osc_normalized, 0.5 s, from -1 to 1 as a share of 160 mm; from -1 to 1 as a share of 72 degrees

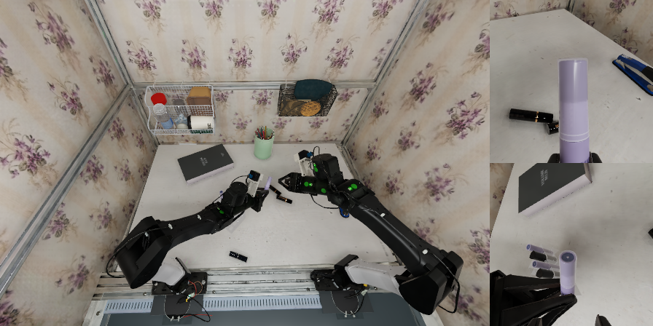R 281 -91 265, 52 61 -59, 26 -78 -57, 36. L 286 -22 186, 58 -74 -34, -69 -67 28, 16. Camera -135 70 879, 64 -2 -77, -2 -100 1

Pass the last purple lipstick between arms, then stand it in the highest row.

[0.070, 0.080, -0.065, -0.003, -0.002, 0.003, 0.21, 0.000, -0.003, 0.012, -0.003, -0.004, 0.000, 0.80]
